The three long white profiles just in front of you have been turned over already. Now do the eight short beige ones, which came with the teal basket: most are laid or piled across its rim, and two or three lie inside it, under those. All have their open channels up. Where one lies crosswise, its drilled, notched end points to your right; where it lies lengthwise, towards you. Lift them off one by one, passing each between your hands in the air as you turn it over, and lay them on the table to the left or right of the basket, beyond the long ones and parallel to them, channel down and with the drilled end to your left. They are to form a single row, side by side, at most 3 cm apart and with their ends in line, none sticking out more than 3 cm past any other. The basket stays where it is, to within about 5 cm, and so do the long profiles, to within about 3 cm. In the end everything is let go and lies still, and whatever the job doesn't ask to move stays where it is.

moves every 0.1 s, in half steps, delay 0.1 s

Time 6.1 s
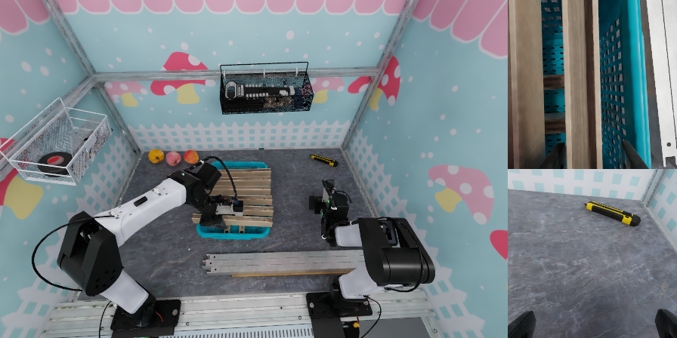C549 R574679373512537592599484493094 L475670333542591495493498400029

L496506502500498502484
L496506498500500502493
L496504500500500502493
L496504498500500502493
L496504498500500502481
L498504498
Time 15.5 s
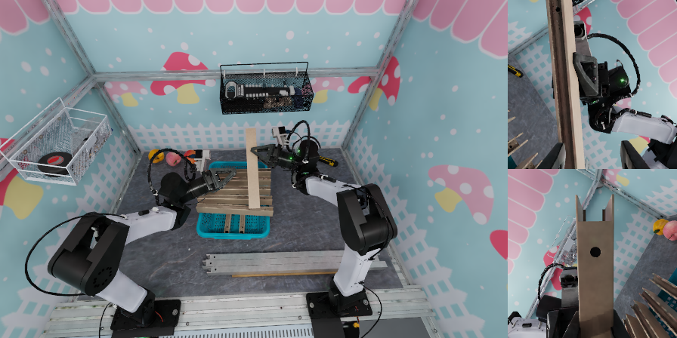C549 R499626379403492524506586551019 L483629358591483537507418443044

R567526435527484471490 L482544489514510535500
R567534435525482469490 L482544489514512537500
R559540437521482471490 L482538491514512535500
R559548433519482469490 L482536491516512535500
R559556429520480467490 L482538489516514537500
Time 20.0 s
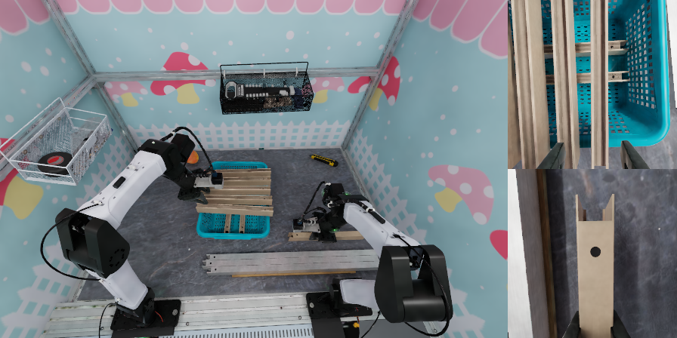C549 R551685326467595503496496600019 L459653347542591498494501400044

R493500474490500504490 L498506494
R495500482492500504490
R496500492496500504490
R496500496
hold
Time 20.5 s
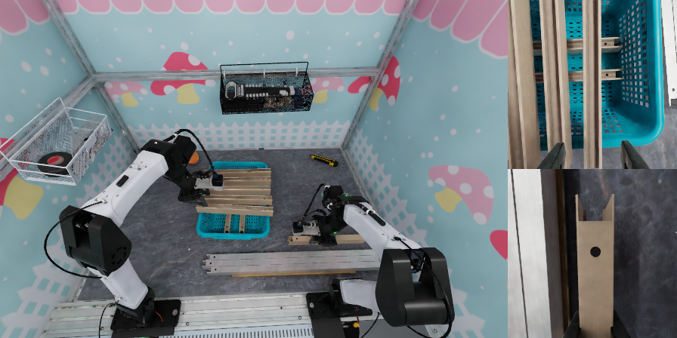C549 R551685323467594499496500600019 L459654346542591496494498400044

hold
hold
hold
hold
R502516508502502498490 L520512503502498498500
R501534512504502496490 L542522506504496498500
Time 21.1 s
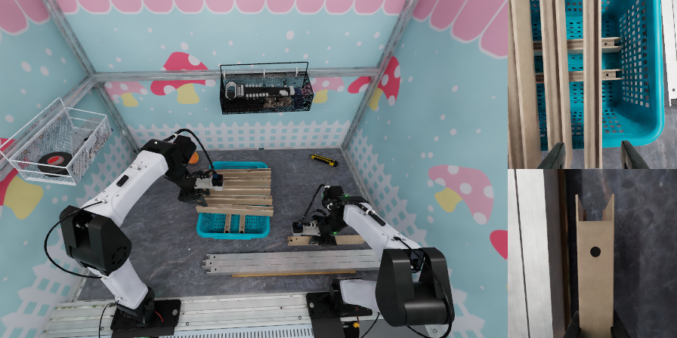C549 R551686323466594498496500600019 L459654346542591496494498400044

R503548512504500496490 L562540503
R503556514504500494490 L570552499
R503548516504500494490 L558550503502496498500
R503538514504500494490 L546554506
R505532512504500494490 L538560508
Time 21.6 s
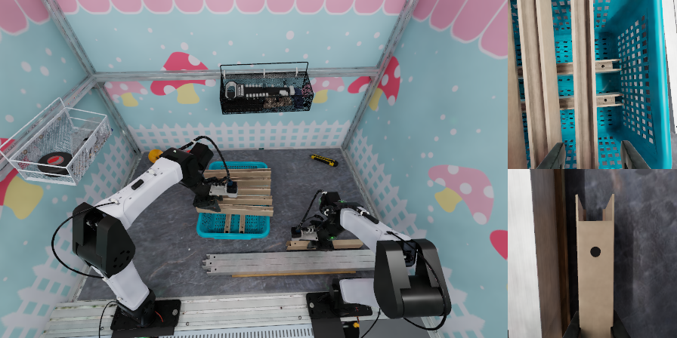C549 R550694322466594498496501600019 L472661344542591495491499400044

R506524510 L530562503500496500500
R504518506 L524562501
R504518506 L516542501
R504518506 L508526502
R504518506 L504512508
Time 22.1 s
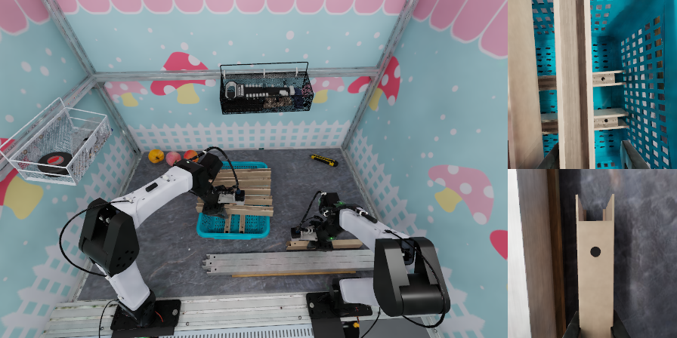C549 R551695322467594498496500600019 L475670343542591494492498400044

R504518506 L502508506
R504518506 L500510502
R504518506 L498510502
R504518506500500496514 L498508500500498502468
R504518506500500496513 L498504500500498502468
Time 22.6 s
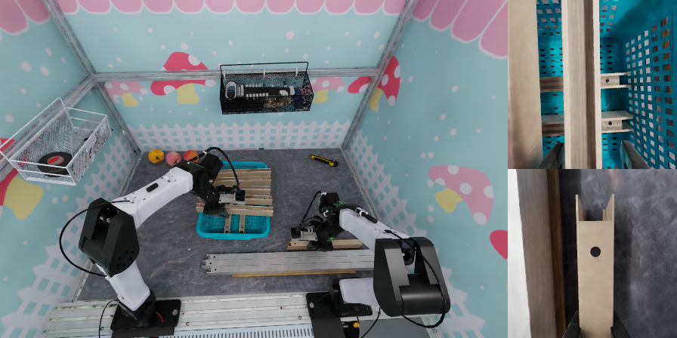C549 R551695322467594499496500600020 L476671344542591496493499400030

R504518506500500496511 L498502500498500502483
R504510506 L498502498498500502494
R504502506 L498502498498500502494
R504500502 L500502498498500502493
L500502498498500502481
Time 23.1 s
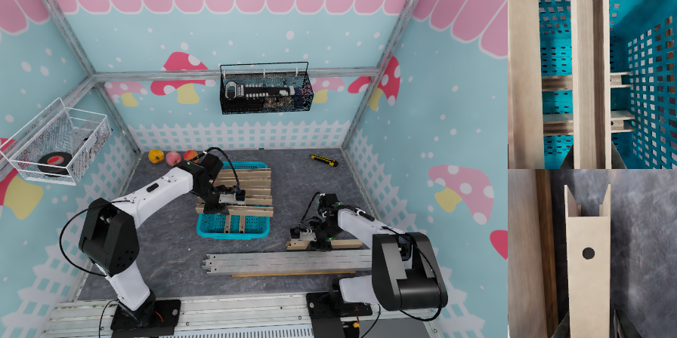C549 R551697323468595499496499600031 L476671344542591496494499400020

hold
hold
hold
hold
R500480500 L498484496
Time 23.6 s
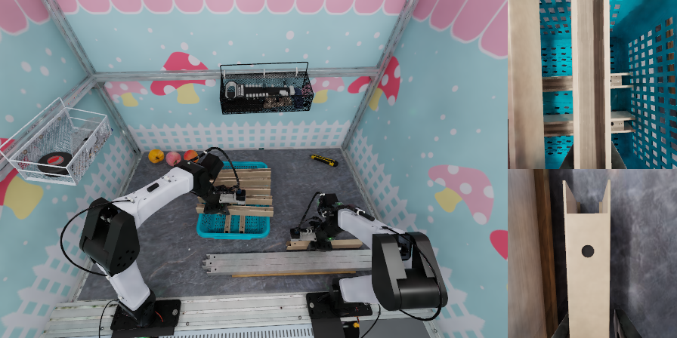C549 R551697323468595499496500600031 L476671345542591496494499400020

R500460500 L498468492
R498430502 L497440486
R498408504502502502500 L497416482
R488406507498508510500 L503410488501492488490
R479414511491514518500 L506414492499486478490
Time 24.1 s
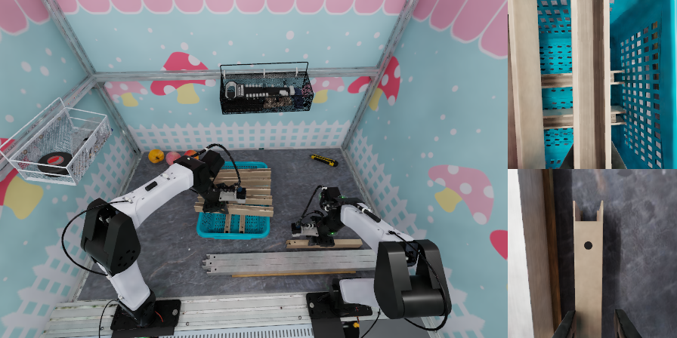C549 R551686326468595501496498600031 L476664344539592495494497400020

R465428518485522529500 L510428496494476468490
R453434526480528537500 L518428503492472458490
R448438534478532543540 L522426511492466450490
R444434539478534547540 L523428515493466444490
R442430543480534549535 L527430515491466442490
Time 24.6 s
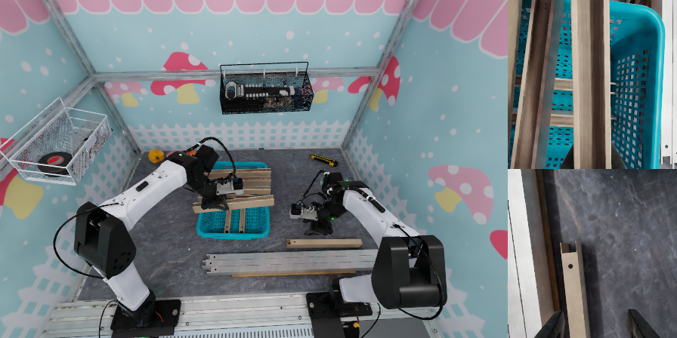C549 R544674333453588498510508599070 L476659343552585495511487401020

R440428547480534551515 L531426519493468440490
R440426547481532553508 L533422522495468438490
R440426551480532553500 L533418522497470436490
R441424553480530553500 L533414524497470436490
R441420555481528555500 L533410528499472434490
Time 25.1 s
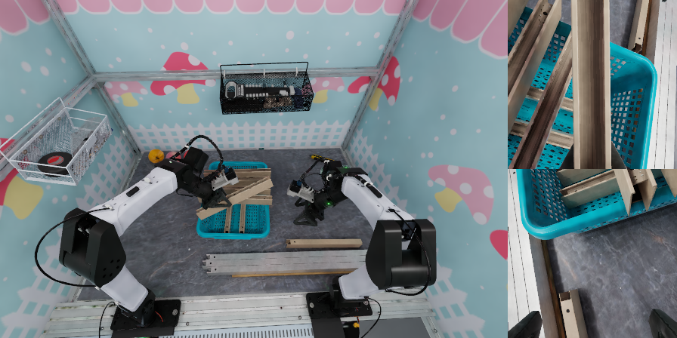C549 R536664341433574499524522595084 L478657345570571500528473408020

R439418557481528555500 L531408529499474434490
R439416559483526557500 L529404529501476434490
R439414565483524557500 L527400531501476434490
R439412567483522557500 L527396531503478434490
R439410567483520557500 L525392529503478434490
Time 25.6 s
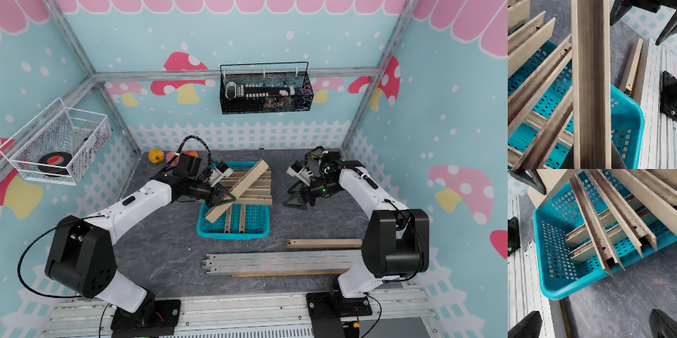C549 R526653352414551505532545584084 L483654349587548511537451421020

R441406567483520557500 L521388529505480434490
R441404569483518557500 L519384529505480434490
R443406567483516557500 L517380527507482434490
R460426546490510544500 L511386519514490449490
R462418546492510542500 L511388515514490449490
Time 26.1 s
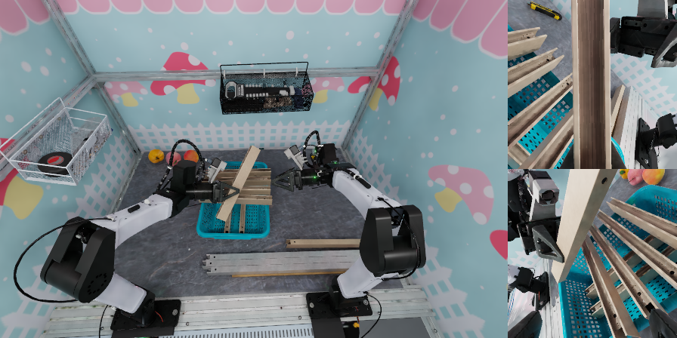C549 R515643363404527512527567569084 L486649355594524524534431436020

R460408550494510544500 L511394515510488448490
R468422539500506536500 L508416508512492459490
R466418542498506538500 L507420512508490458490
R466418546494508540500 L505418514506486456490
R470432537496506534500 L502422510510488462490
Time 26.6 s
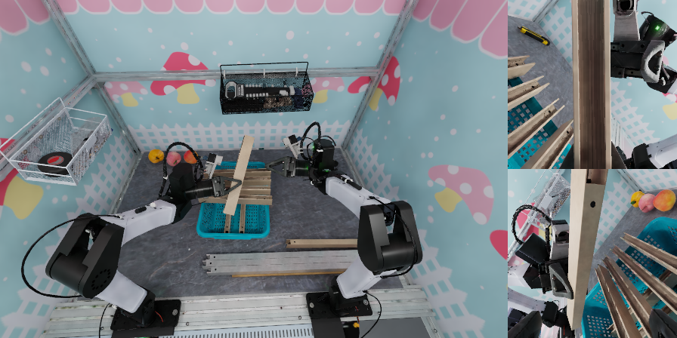C549 R509633372402508517517579560084 L488642358595506531523421444020

R472434533497508532500 L500424508508488462490
R479432529499510528500 L498422508510488464490
R481434531501510528500 L498424508510488464490
R483436529503510524500 L498430504509490468490
R491442524509508520500 L494436500513492475490
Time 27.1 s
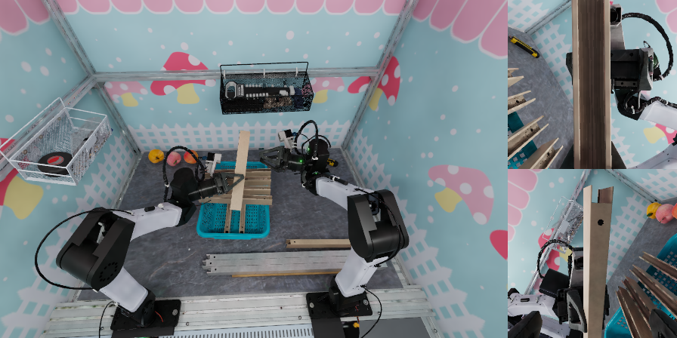C549 R503628377402497519507587549084 L490639360593494537513413452020

R493442520511508517500 L490438498515492479490
R493446518511508517500 L490440498517494481490
R491448518511508515500 L492444498515494481490
R491452518511508515500 L494446496515494481490
R493454518511508515500 L494446496515494481490
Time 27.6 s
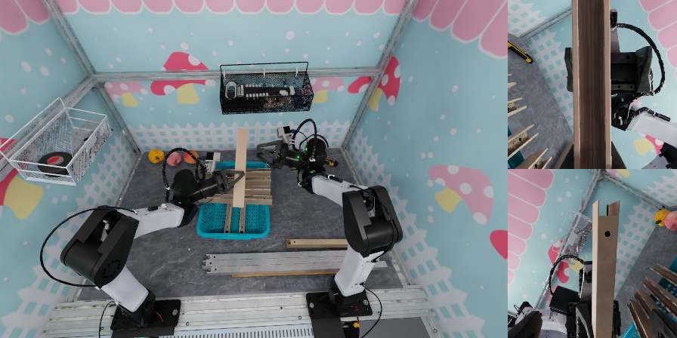C549 R501624379403491522502589545084 L491637362591490540509410457020

R493454518511508515500 L492444496517494481490
R495456514511506513500 L490444496517494483490
R498460510514506511500 L488448493519494487490
R502462506516506509500 L488448491521496489490
R502466504516506507500 L490450490523498489490
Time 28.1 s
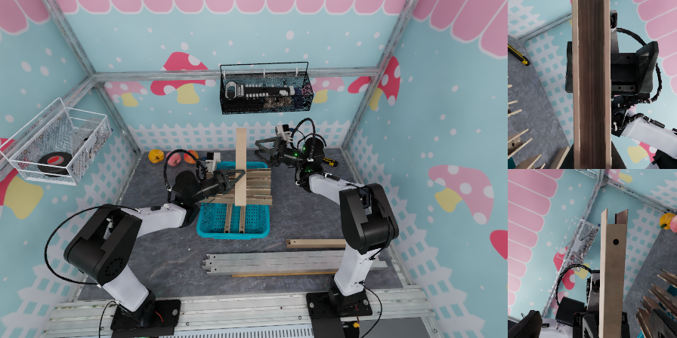C549 R500622381404488524499591542084 L491636362590487542506409459020

R502468504518504507500 L491450488523498489490
R502468504518504505500 L490452490520498491490
R502472502516504505500 L490460492516498493490
R502480500512502503500 L492466492514498495490
R500488500508502502500 L494472492510500496490
